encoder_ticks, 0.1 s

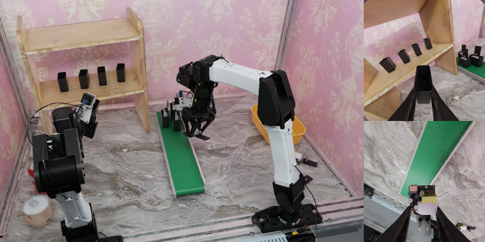R joints 35 109 105 -82 -10 7, 287 -70 165, -6 18 -98, 47 -86 -18, 49. L joints 7 73 29 40 25 23, 390 275 222, 94 -33 -7, -33 -87 -36, 28. Camera -587 152 852, 80 -16 -58, -20 -98 0
2450,3293,3241,1111,1933,2124,49,2123,2883,2377,2506,2336,2308,28

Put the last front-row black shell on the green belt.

2477,3316,3271,1082,1899,2123,43,2074,2920,2331,2611,2383,2423,22
